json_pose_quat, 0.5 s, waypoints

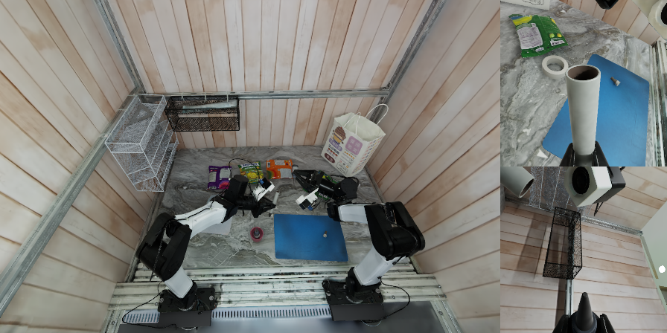R 372 -124 271, 43 88 20, -34 -5 94, 24. L 298 -28 163, 13 -89 -45, -91 -28 29, 13. Camera -117 61 905, 64 -1 -76, -3 -100 -2
{"right": {"position": [0.372, -0.124, 0.271], "rotation": [0.282, 0.053, 0.629, 0.722], "gripper": 0.024}, "left": {"position": [0.298, -0.028, 0.163], "rotation": [0.406, 0.726, -0.443, 0.334], "gripper": 0.013}}

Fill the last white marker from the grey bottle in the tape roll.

{"right": {"position": [0.370, -0.104, 0.301], "rotation": [0.369, -0.126, 0.617, 0.683], "gripper": 0.000}, "left": {"position": [0.319, -0.067, 0.192], "rotation": [0.421, 0.598, -0.527, 0.434], "gripper": 0.000}}
